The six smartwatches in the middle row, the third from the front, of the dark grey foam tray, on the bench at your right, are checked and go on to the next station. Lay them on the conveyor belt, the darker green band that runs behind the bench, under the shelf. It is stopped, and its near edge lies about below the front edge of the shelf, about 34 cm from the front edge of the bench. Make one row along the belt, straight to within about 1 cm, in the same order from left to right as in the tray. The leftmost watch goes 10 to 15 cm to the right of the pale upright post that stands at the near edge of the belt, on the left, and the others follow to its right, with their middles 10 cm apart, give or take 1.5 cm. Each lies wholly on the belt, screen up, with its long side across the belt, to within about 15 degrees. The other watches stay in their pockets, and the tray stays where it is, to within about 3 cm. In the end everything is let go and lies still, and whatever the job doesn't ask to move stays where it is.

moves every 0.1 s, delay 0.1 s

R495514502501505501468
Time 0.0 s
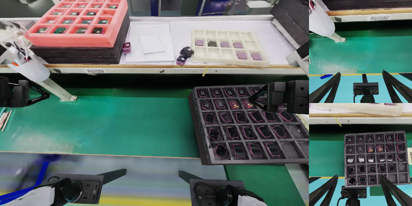C562 R577565283502588548600500495092 L405566290502589546600500495092

R490528505503510501468
R489529503503512502485
R489528500503516502500
R489529502505519502500
R491527501504518502500
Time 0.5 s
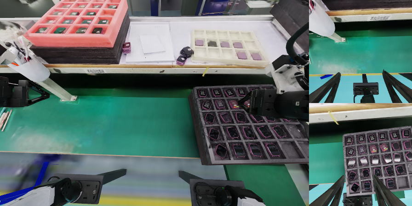C562 R573577286505586550599501487061 L405566290502589546600500495092

R492529500504520503500
R492530503505521503500
R493526501504518502500
R493528502505519502500
R493529504506520502500
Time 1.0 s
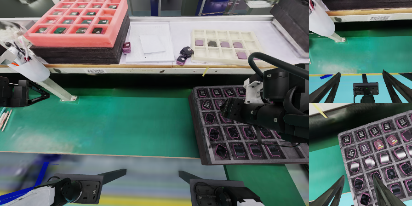C562 R567593288513585552595505468061 L405566290502589546600500495092

R494526502505519502500
R496524501504518502500
R497520503505515501500
R496520503504513500500
R497518502502511500500
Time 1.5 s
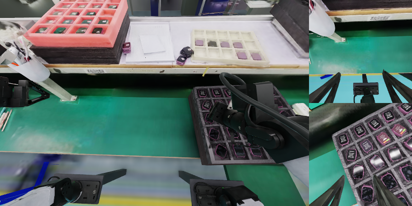C562 R563602289519583553589508455061 L405566290502589546600500495092

R498515502502509500500
R500510502502508500500
R501508501501506499500
R501508501499504499500
R501509501498503499500
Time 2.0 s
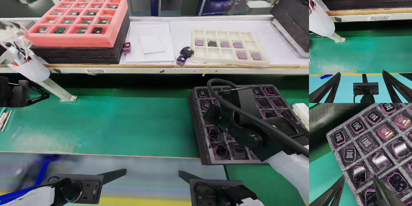C562 R562608290523582552585509448061 L405566290502589546600500495092

R501510501498502498500
R501510501498502498500
R501507501
R500503501
hold
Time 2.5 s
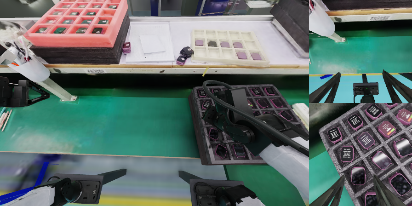C562 R562611290524584548585506447061 L405566290502589546600500495092

hold
hold
hold
hold
hold
hold
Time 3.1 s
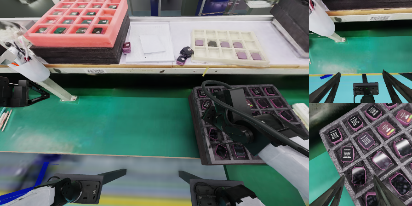C562 R562611290525584549584506446061 L405566290502589546600500495092

hold
hold
R500506500498500500487
R500510500496500499487
R500512500495500499493
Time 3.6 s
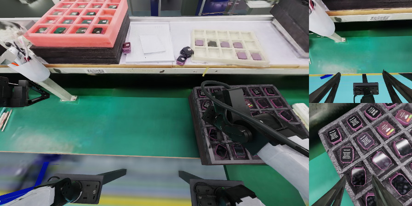C562 R562612290526584548584505446052 L405566290502589546600500495092

R500509500496500500500
R500507499497500500500
R500506500497500500500
R500506499
R500506499497500500500
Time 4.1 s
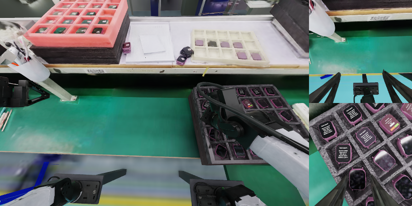C562 R562616290527586543584501446049 L405566290502589546600500495092

R501506499
R500505500
R500505499
R500505499
R501505499
R501505499
R501505499
R500505499
R500505499
R501505499
R500505499
R500505499
R501505499
R501505499
R501505499497500500492
R501505498497500500492
R501503499
hold
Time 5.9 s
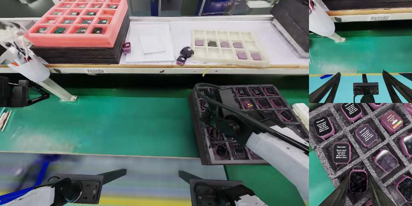C562 R562618290528587541584499446041 L405566290502589546600500495092

hold
hold
R499500499500499501495
R499500499500499501495
R500499499500499500492
R500499499500499500495
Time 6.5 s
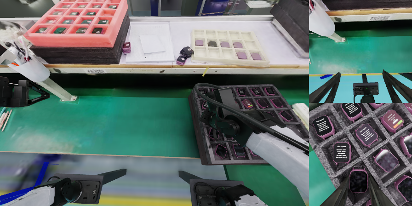C562 R562618290528587541584499446039 L405566290502589546600500495092

R500499499500499501495
R500495501502499501506
R500491502503499501500
R500485503506500501500
R500479503509500502500
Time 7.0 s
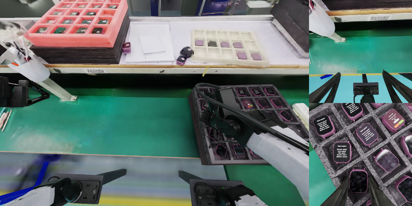C562 R562617290526587541585500447039 L405566290502589546600500495092

R501470503512500502500
R502465502514501502500
R503473502511501501500
R503484502507501500500
R503492502503501499500
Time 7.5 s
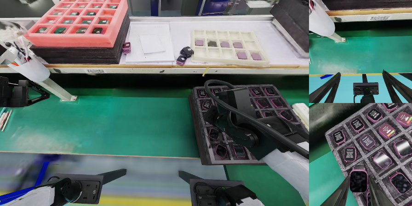C562 R561608290523582552585510448039 L405566290502589546600500495092

R503494502502501499500
R503494502503501499500
R503494503503501499500
R503494502503501499500
R503495502503501499500
R502495502
R503498501
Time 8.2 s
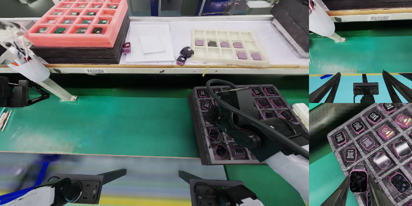C562 R562608290523582553585511448039 L405566290502589546600500495092

R502499501
hold
hold
hold
hold
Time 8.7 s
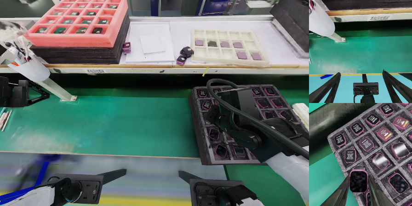C562 R562607290524581554584510447039 L405566290502589546600500495092

hold
R487495505498496499500 L504511504502500500500
R474489510497492499500 L508522509504500500500
R464483515497490499500 L511530509505499500500
R457484521499488499500 L512531507505499499500
R456490521499488499500 L512531506506498499500
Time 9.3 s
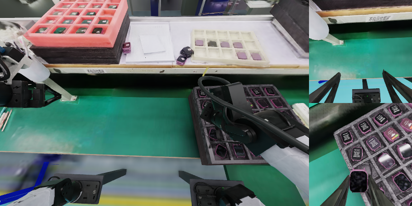C562 R556605293521582553588507453039 L408573295503586550600500493092

R458496519498489499500 L511529506506498499500
R460505517497489499500 L511530506505497499500
R460511517497488499500 L510530507505497499500
R460516517497488499500 L510530507505497499500
R459519517497487499500 L510531507505497500500
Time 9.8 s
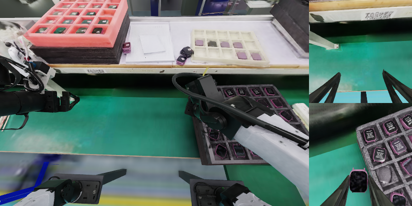C562 R540609300515584552595502468039 L413588300504581558600500493092

R458520517498486499500 L510531507506497500500
R458521516497486500500 L509530506506497500500
R458522515496485500500 L509531506505497499500
R457522515496485500500 L509530507505497499500
R456522514496485500500 L509531508505497500500
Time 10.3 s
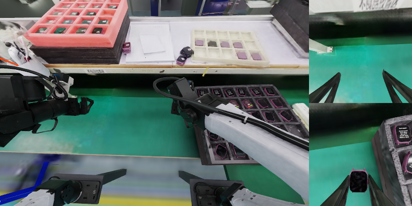C562 R529618306511585551598499481039 L418600305504576565600500494092

R456525513497488501500 L509534508504497500500
R457526513498491502500 L509537507503498500500
R461526511498493502500 L508536506502498500500
R469518507498495502500 L505527503
R474517505499496502500 L504523502501497500500
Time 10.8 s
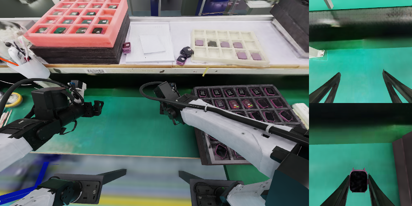C562 R516629310507587549600497492039 L422612310504570572600500494092

R477515505500497503500 L504519503502497500500
R479517503499498502500 L504519502501498500500
R482517501 L503518500
R482514502 L502515501501498500500
R483511503 L502512501
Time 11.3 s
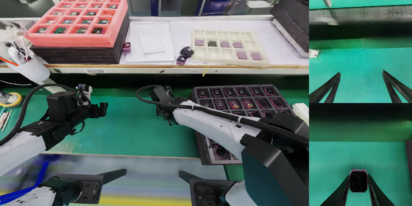C562 R512635311506587549600496495039 L424618312504567574600500495092

R484509503 L501513499
R484509503 L502512499
R484509502 L502511500501499500500
R485509502 L502510500
R486506502 L501509498
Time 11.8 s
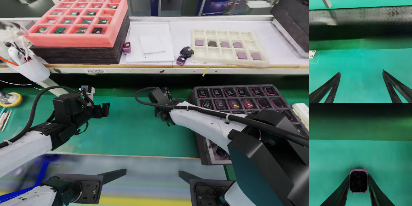C562 R511639312505587549600497495039 L425621313504565576600500495092

R488504502 L500507497
R488502502 L500504498
R488502502 L500504498
R488502502 L500504498
R488502502 L500504498
R491502501 L500503498
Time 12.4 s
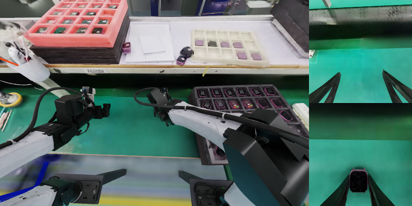C562 R509640312505587549600497495039 L425623313503565576600500495092

R495501501
R497500501
R498500500
hold
hold
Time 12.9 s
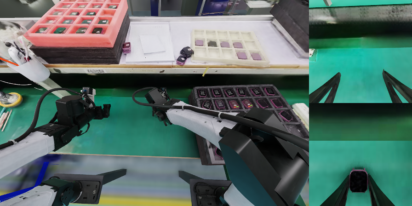C562 R508640313504587549600498495039 L425623312503566575600500496092

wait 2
R499501499500499500522 L500500500500500500469
R500501499500499500522 L500500501500500500469
R500501499500499500513 L500500500500500500485
R501501499
R502501499
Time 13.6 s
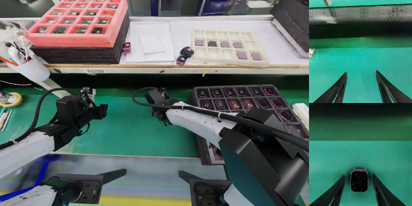C562 R507640313503587549600499495060 L425623312503566575600500496062

R502501499
R501494500501500501500 L515500501
R500487501502500502500 L530500501
R500485502503500502500 L529499502501499499500
R498471504506500504500 L528493506502497498500
R497456506509500506500 L531489509504496498500
R496453506509500507500 L529487511504496497500
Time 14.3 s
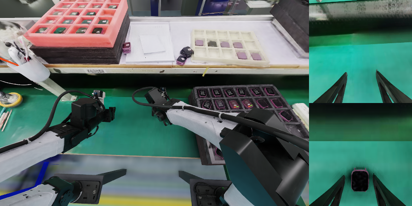C562 R507638313502586550600501495060 L437627310505568573600501493062

R510455501507500505500 L527488510504496497500
R524463495504499502500 L527487511504495498500
R534467490 L530488510504496498500
R541469489502497499500 L531488510504496498500
R542470489502495498500 L531488510503496498500
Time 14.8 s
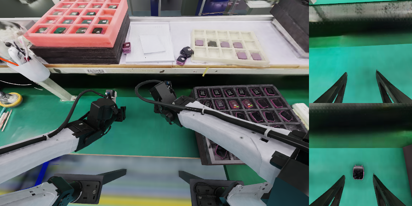C562 R511624312497583556600506496060 L450626310506567574600500493062

R540472488501493497500 L531488510503496498500
R539473488501492497500 L533488510504496497500
R539473487501491496500 L533489510504496497500
R538475486501491496500 L532490509503496497500
R538476486501490497500 L532489509503496497500
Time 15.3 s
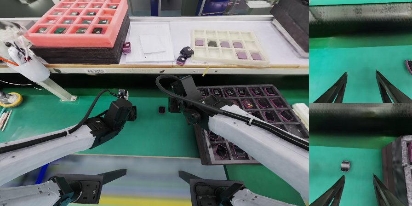C562 R527612308496582557600503503060 L465626311506566575600499493062

R539478485501490497500 L534488509504496497500
R539480485500490496500 L534489509504497497500
R538483484501490496500 L534490508503497498500
R539486484501489497500 L534490508503497498500
R539489482500489497500 L534489508504497497500
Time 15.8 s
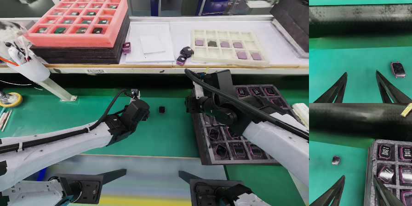C562 R544604304495582558599499511060 L479626311506565576600498493062

R538492482500489497500 L534489508504497497500
R537495482501488497500 L534491508503497497500
R536497482501488497500 L534491508503497497500
R536499481501487497500 L535492508503497497500
R536500481501487497500 L536492508503497498500
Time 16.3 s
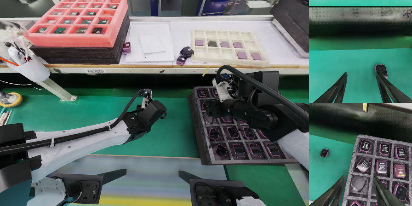C562 R560602300494582557598495518060 L492626312507564576600496494062

R534502481501487497500 L535493507503497498500
R528506483501488498500 L531497507503497497500
R521510486501489498500 L525499507503497497500
R515512487501490499500 L520501506502497498500
R512511489501492500500 L516500506502498499500
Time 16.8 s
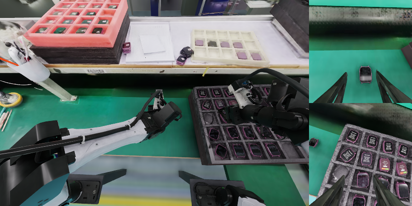C562 R575604295492582556596492526060 L504628312508563577600495494062

R510509491502493500500 L515498506
R507507493501494500500 L512497506
R503509494499496501500 L508498505
R500511496498497502500 L505501505501498501500
R499513496497498503500 L503502505
